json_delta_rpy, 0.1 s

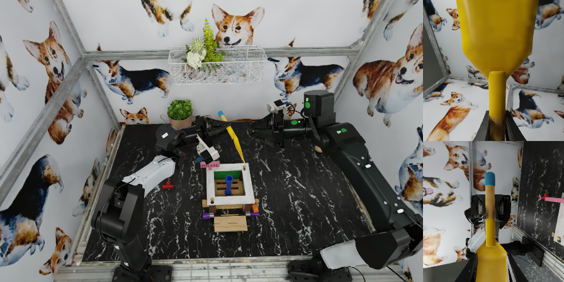R 307 -70 411, 22 94 -26, 1 -27 -96, 34. L 345 3 395, 4 -97 26, 2 -26 -97, 16. Camera -130 61 891, 64 -1 -76, -3 -100 -1

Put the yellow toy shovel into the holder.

{"left": {"position": {"x": -0.3, "y": -0.2, "z": 0.4}, "rotation": {"roll": 0.1, "pitch": -0.1, "yaw": 0.1}, "grip": 0.00}}
